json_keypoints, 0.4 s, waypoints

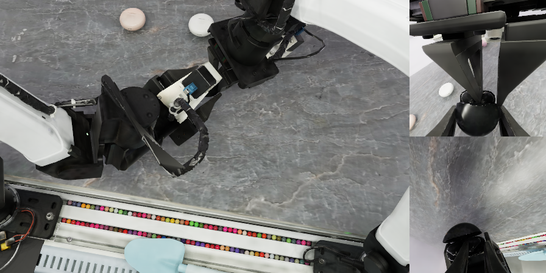R 233 -21 111, -3 35 -94, -77 -61 -20, 21. L 226 8 97, 83 -51 -25, -56 -73 -38, 49. Camera -148 -61 695, 43 8 -90, 17 -99 0
{"right": {"points": [236.5, -62.6, 223.2, 248.8, -8.4, 114.9, 216.9, -33.7, 106.6]}, "left": {"points": [127.0, 68.3, 127.4, 206.5, -17.6, 84.1, 245.5, 32.8, 110.5]}}

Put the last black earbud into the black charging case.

{"right": {"points": [242.7, -87.3, 263.5, 248.4, -26.2, 158.3, 217.0, -51.3, 150.1]}, "left": {"points": [128.7, 70.5, 126.8, 219.3, -1.3, 91.9, 234.5, 17.8, 101.8]}}
